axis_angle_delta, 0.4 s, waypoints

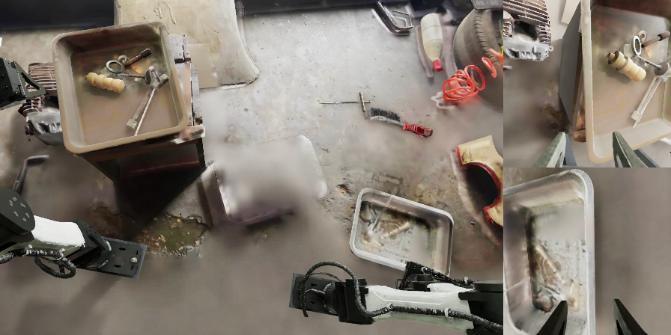R 95 -557 135, 29 -36 -89, -93 11 -34, 44. L 276 440 464, 40 -20 -89, 39 -85 36, 45. Camera 21 0 1057, 31 -4 -95, 18 -98 10

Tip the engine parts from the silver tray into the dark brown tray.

right position: -0.3 2.9 -1.3; rotation: 0.98 0.11 0.14 6.6; gripper: 4.5
left position: -0.2 -0.1 -0.3; rotation: -0.82 0.57 -0.07 1.6; gripper: 4.5
